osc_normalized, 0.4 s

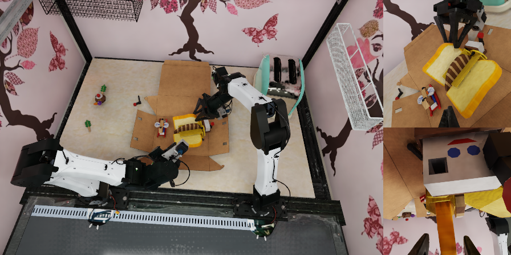R 337 -42 111, -20 67 -72, -97 -26 2, 37. L 177 40 149, 90 -29 -33, -44 -73 -53, 0. Camera -184 -35 915, 50 1 -87, 6 -100 2

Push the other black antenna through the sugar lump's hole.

[0.015, -0.078, 0.088, 0.000, 0.000, 0.000, 0.18, 0.000, 0.000, 0.000, 0.000, 0.000, 0.000, 1.00]
